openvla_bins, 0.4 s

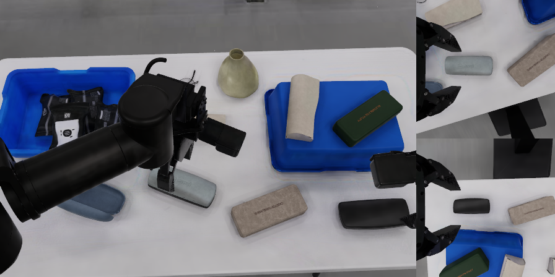R 372 114 738, -1 38 93, -6 -92 38, 83. L -68 77 826, -5 59 80, -36 74 -57, 83. Camera 852, 0 -46 -89

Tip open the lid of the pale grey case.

128 128 128 128 128 128 203 137 127 132 126 126 129 204
